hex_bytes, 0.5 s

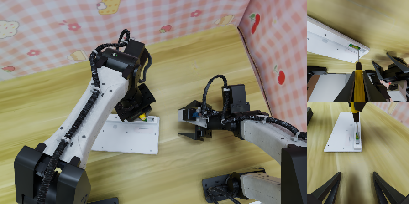R 95 731 99, -81 58 5, 6 0 100, 73. L -32 654 107, 23 93 -28, 85 -6 52, 17. Camera 758, 0 98 22, 100 0 0

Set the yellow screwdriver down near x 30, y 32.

80080080080080080038E7FE7FF807800800800FFF
